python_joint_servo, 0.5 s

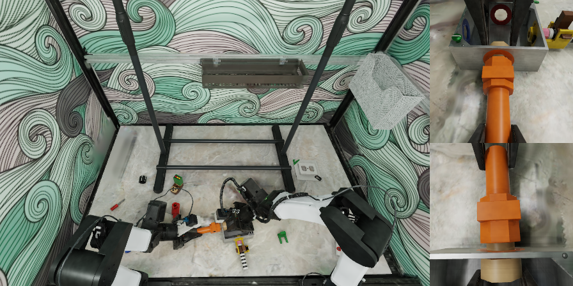R joints 44 107 51 -14 -31 -49, 213 12 24, -10 61 -79, 99 14 -2, 29. L joints -11 89 11 19 53 50, 191 126 25, 15 -85 -51, -98 -19 2, 21. Camera -52 74 844, 63 -1 -78, -1 -100 1
right.servo_j([0.765, 1.859, 0.899, -0.236, -0.543, -0.863])
right.gripper.move(0.029)
left.servo_j([-0.193, 1.546, 0.196, 0.335, 0.920, 0.881])
left.gripper.move(0.021)

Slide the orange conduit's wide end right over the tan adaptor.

right.servo_j([0.772, 1.864, 0.901, -0.249, -0.533, -0.864])
right.gripper.move(0.000)
left.servo_j([-0.215, 1.582, 0.198, 0.386, 0.922, 0.868])
left.gripper.move(0.000)
